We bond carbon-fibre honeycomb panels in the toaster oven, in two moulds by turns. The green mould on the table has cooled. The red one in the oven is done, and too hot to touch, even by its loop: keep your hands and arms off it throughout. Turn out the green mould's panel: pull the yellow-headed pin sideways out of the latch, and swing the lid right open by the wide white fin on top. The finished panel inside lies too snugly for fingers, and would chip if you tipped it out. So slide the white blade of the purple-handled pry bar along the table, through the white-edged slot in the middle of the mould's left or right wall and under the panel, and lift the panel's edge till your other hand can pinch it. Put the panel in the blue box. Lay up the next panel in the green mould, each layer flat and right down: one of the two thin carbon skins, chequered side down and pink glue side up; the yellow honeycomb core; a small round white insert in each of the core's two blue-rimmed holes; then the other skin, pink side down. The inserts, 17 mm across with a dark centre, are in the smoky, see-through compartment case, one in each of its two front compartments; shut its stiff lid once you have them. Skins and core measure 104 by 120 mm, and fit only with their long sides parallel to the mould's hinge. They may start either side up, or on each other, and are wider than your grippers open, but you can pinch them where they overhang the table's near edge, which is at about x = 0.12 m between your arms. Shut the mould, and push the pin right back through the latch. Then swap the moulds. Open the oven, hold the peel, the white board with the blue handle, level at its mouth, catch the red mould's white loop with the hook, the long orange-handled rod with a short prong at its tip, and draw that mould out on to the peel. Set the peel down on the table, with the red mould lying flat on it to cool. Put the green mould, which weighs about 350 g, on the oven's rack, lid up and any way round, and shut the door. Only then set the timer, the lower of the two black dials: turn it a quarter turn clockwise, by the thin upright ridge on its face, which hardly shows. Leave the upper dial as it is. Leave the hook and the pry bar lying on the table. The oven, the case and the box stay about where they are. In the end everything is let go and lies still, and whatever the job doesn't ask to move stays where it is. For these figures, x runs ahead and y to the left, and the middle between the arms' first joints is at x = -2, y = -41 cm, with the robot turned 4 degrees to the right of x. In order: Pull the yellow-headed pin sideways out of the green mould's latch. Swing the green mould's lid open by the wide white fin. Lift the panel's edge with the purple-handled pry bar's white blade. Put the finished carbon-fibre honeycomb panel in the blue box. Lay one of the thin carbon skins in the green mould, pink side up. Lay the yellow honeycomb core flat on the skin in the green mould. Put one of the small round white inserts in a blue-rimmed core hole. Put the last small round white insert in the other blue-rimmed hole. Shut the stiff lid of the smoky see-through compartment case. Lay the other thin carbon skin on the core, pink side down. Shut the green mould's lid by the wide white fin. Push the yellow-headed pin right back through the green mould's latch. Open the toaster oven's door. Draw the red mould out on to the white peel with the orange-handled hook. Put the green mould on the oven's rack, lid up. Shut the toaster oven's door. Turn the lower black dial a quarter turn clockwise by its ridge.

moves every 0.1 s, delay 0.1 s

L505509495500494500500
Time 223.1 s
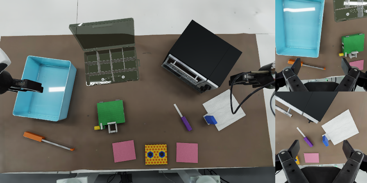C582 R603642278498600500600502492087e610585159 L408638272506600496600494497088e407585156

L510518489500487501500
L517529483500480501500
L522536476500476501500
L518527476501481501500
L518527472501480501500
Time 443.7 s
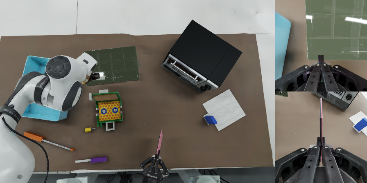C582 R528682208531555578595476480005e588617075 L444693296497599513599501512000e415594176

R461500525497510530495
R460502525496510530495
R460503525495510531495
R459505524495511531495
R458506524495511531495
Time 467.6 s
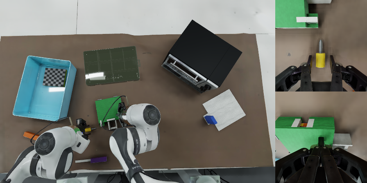C582 R478709249456590500516508402000e560602156 L437717228509600501518500402041e409583134

R501500498
R501500498
R501500498
R501500498
R501500498
R501500498 L500501500500500500460
R501500498 L500501500500500500460
R501500498 L500501500500500500461
R501500498 L500501500500500500477
R501500498 L500501500500500500481
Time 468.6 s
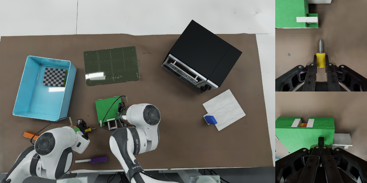C582 R478709249456590500516508402000e560602156 L437717228509600501518500402019e409583134

R501500498 L500501500500500500481
R501500498 L500501500500500500481
R501500498
R501500498
R501500498
R501500498
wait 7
L501494501
L501488502500500498490
L505488505501500492490
L507489508502499488490
L507490510503500486490
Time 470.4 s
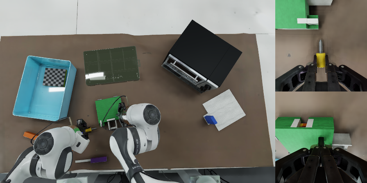C582 R478709249456590499516507402000e560602156 L438717228515599501519498402019e408583134

L506491510504500488490
L505495509504500490490
L505498508504500491490
L505502507503500492490
L503503507503500494490
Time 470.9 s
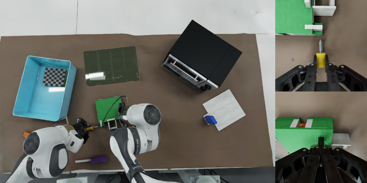C582 R478709248456590499516507402000e560602156 L440716230529596504521498402019e406583135

L501502506502501497490
L500501506
L500499505
L500497506
L500497506
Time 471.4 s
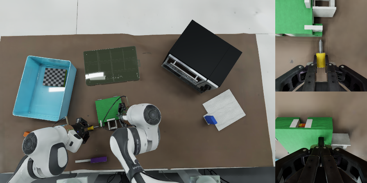C582 R478709248456590499516507402000e560602156 L441717230531595505520498402019e406583136

L500497505
L500498504
L501498503
L501498503
L501499502
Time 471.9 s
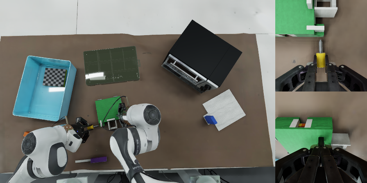C582 R478709248456590499516507402000e560602156 L441716231531595506520500402019e405583136

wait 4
L502501499
L504500500500500501490
L504500500
L503500500
hold
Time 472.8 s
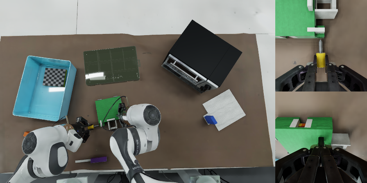C582 R478709248456590499516507402000e560601155 L441716232531595506519500402019e406583136

hold
L503500501
L504500501
L508500502
L511501502
L514501503
L515501503
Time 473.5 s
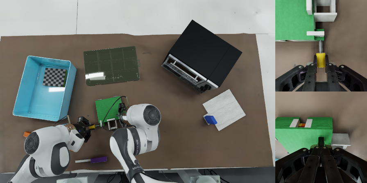C582 R478709248456590499516507402000e560601155 L443716232531595506519500402019e406583137

L514501502
L513500502
L512500502
L511500502
L510500501
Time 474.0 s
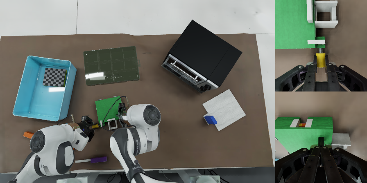C582 R478709248456590500516507402000e560601155 L448716233531595506518500402019e407583139

L509500501
L508500501
L506500501
L504500501
L502500500
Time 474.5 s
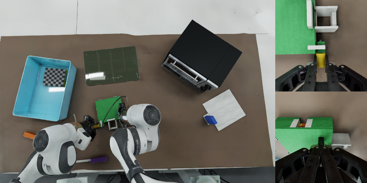C582 R478709248456590500516507402000e560601155 L450717233531595506518500402019e408583140

hold
hold
L501500500500499500521
L501500500500499500521
L501500500500500500521
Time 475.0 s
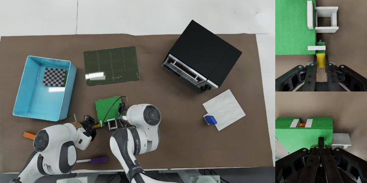C582 R478709248456590500516507402000e560601155 L450717234531595506519500402023e408583140

L501500500500500500513
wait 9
R500495501
R500490501
R500477501 L497495500
R499463500 L495490500
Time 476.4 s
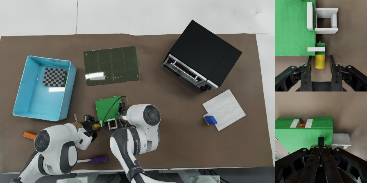C582 R478709249457590500516507402000e561601155 L451717234531595506520500402040e408583140

R503454501500495499500 L491478498
R507451500499490498500 L487466496
R516456504500484495500 L486462493
R523462508501479493500 L486461491
R527468512502475491500 L489471490
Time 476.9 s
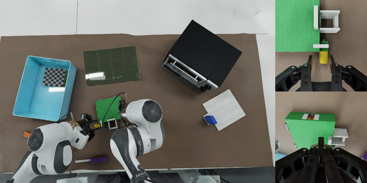C582 R482697251462593498525508403000e565598156 L449710235532595506520500402040e407583137

R528472514502472491500e498504510 L491482489
R529475516502472490500e495507511 L493491490
R529476518503471490500 L493497490499501503500
R527480520504471489500 L493498490499501503500
R526483521504471488500 L493498490499501503500
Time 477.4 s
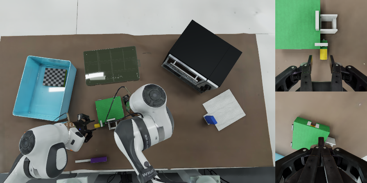C582 R495687256477597491556505418000e566598159 L447705235532594507520500402040e405583131

R526484521504471487530 L494497491
R527485522504471487530 L496496493
R527485522504470488529 L497497495
R527485521503470488515 L499498497
R528484521503471488500
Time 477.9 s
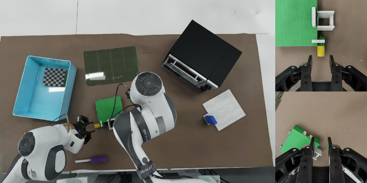C582 R506682263495600492580499441030e565601163 L446704233530595506520500402040e404583129

R528484520503471488500
R528484520503471488500e489511506
R528485519502471487500e490510504 L501501502
R529485520502471487500 L501501502
R529486519502471486500 L501501502
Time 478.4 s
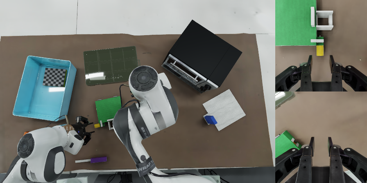C582 R517677270512599498594488469030e564602165 L446704232530595506520500402040e404583128

R529486519502471487500 L501501502
R530487518502471487500 L501501502
R530487519502471487500 L501501502
R530487519503471488500 L501501502
R530489517503471488500 L501501502
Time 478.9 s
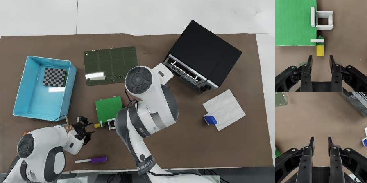C582 R528673279528596510596472501030e564602165 L446704232530595506520500402040e404583128

R531491514502471489500 L501501502
R531493511501471489500 L501501502
R531493508500471490500e513484481 L501501502
R532494507500472491500e516482481 L501501502
R532494507500472491500 L501501502
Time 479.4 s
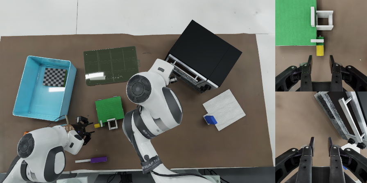C582 R539670288538589526585455529030e565600162 L446704232530595506520500402040e404583128

R533497507499472490500
R532499506499472490500
R524501501498479494500
R521502499497481495500
R518502499497483496500
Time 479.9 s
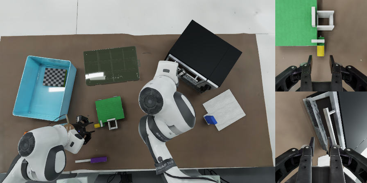C582 R549669293540582540567444548030e570596158 L446705233530595506520500402040e404583129

R517501500498483495500
R515502499498485496500
R513503498498487497500
R511503497497489498500
R511502497498489498500
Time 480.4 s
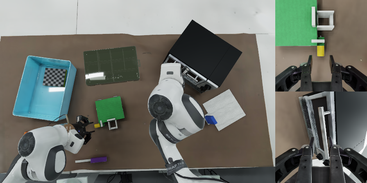C582 R554669296539579547555439557030e574593157 L446705233530595506520500402040e404583129

R511502498498489497500
R512502498498489497500
R510503496497491498500
R507503495497493499500
R504502494497495500500
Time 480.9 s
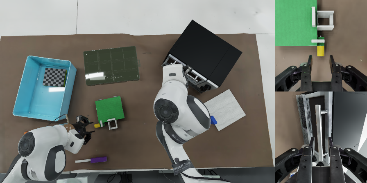C582 R557669297538577551548436560030e576592157 L446705233530595506520500402040e404583129

R503502494497496501500
R503502494497497501500
R503502494497497501500
R503502495497498501500
R502501496
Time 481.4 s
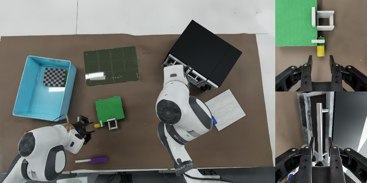C582 R557669296537578551546437563030e578591156 L446705233530595506520500402040e404583129

R501501498
hold
hold
hold
hold
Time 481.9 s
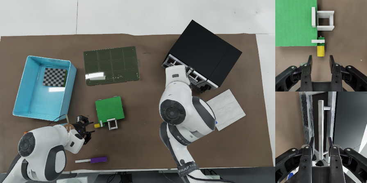C582 R558669296535579550546439564030e580590156 L446705233530595506520500402040e404583129

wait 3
R501503503
R502506505
R504511508
R507515511
R508518514
R509520516
R507520515
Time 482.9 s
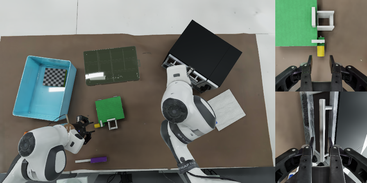C582 R559672297534580549547440565030e579591157 L446705233530595506520500402040e404583129

R505520513
R503515510
R501511508
R501506507
R500504507
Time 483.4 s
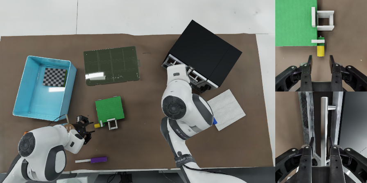C582 R561677299535579550547439564030e576592158 L446705233530595506520500402040e404583129

R495506499504500497500
R489509492507500495500
R484515483510500492500
R481518475513501490500
R480524472514502490500
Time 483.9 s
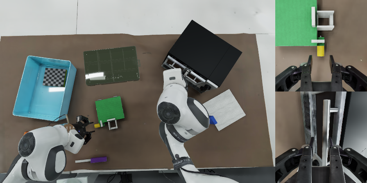C582 R558679296537576553544435563030e573593156 L446705233530595506520500402040e404583129

R481527473515502489500
R486529478516502488500e445532465
R490529483517502488500
R494530488518502487500
R496530491519502487500
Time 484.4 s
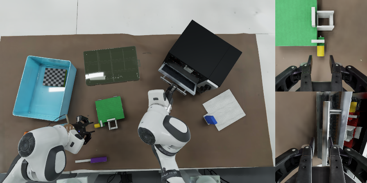C582 R549692284544564563537423552030e559601145 L446705233530595506520500402040e404583129

R498531495518501487500
R499529499517501488500
R501524501515500490500
R502520504513500491500
R503515505511500493500
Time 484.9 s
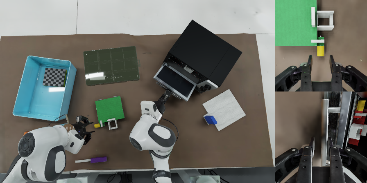C582 R547703281551550570529414541030e545615138 L446705233530595506520500402040e404583129

R502512505510500494500
R501509505509499495500
R500507505508499496500
R499506505508499496500
R499504505507499496500
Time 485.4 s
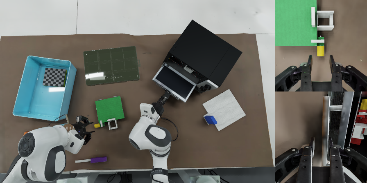C582 R548709282553543573524410535030e539624136 L446705233530595506520500402040e404583129

R498504505507499496500
R498505506508499496500
R497503506507499497500
R497502506507499497500
R496501505506499498500
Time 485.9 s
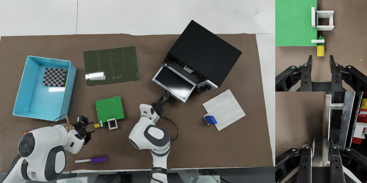C582 R549711282555539574522408533030e537628135 L446705233530595506520500402040e404583129

R496501504505499499500
R496501504504499499500
R496501503504499499500
R496501503504499499500
R497501503503499499500
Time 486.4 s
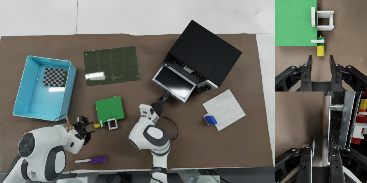C582 R549711282555537575522407530030e536630135 L446705233530595506520500402040e404583129

R497501502
R498501501
hold
hold
hold
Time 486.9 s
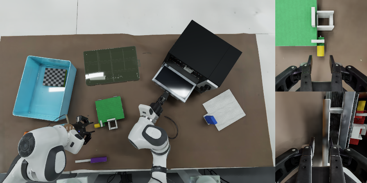C582 R548711283555534576520406528030e535632135 L446705233530595506520500402040e404583128

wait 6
R496498494 L495494499497496500500
R492494489 L491488499493491500500
R486488481 L484481497489485501500
R481482473498500501500 L476474498486481501500
R492479462496502503500 L472474499486481503500
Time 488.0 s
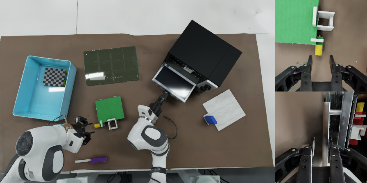C582 R545710282553534577520406528030e536630132 L445702231531595501532491406040e404583127

R508477454494504505500 L470476499487481503500
R525478453493506506500 L473481499488484503500
R540480454489508509500 L473484497488485503500
R549483455485509511500 L472485497488485504500
R550486459483509512500 L472486497488486504500
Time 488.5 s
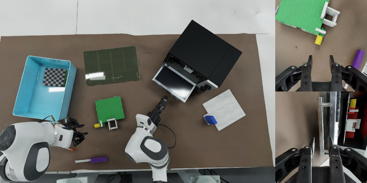C582 R545702270551541575529409530030e545618124 L438695230532595494552477418040e405584124

R552488461480509514510 L469485496488484504500
R553492461478509516510 L466485495487483504500
R546498466480508514510 L469488496489485503500
R547503465478508515500 L467488495488485503511
R547506464477508516500 L465488494487483503511
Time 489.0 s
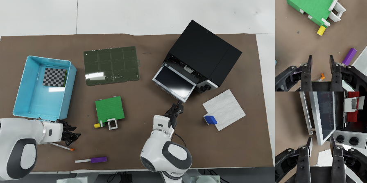C582 R558693264548558566545419538040e561601123 L431691228533594488566468432040e405584124

R540508468480507513500 L469490494488486504510
R541509467478506514500 L466491494488485504500
R543512466477507515500 L463492493486483504500
R537512469480505512500 L468494495488487504500
R540513469480505513500 L464495495487485503500
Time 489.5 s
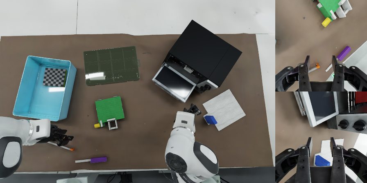C582 R573688258539578549564439547040e580589124 L421687224536591481579459455050e405584124

R541516467478506515500 L461496495485483503500
R534517470481504511500 L467498496487487503500
R537518470480504513500 L462500496486485504500
R538521468478505516500 L460501495485484504500
R530522470481504513500 L466502497487487504500
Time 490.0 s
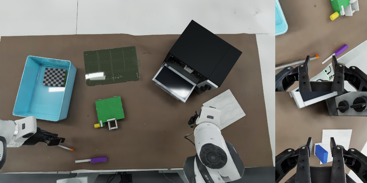C582 R585686254529589535575456549040e589586122 L413685221540589477586455475050e405583125

R533524471480504515500 L462502496486486503500
R533528469478504517500 L459503495484484503500
R524528471481502514500 L465503496486487503500
R527530472480502516500 L461504496485486503500
R527532472479503518500 L459505495484484503500
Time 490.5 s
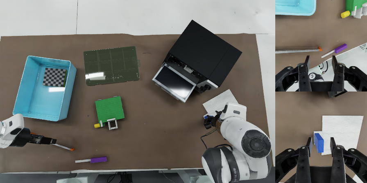C582 R600688248515597519585477547040e596585124 L403685218545585473589454500050e404583130

R519529475481501516500 L464505496486487503500
R512525480484500513500 L460507495485485503500
R503522484487499510500 L456508494484483503500
R496519485489498507500 L452510492481480503500
R494517485491497506500 L448512491480479503500
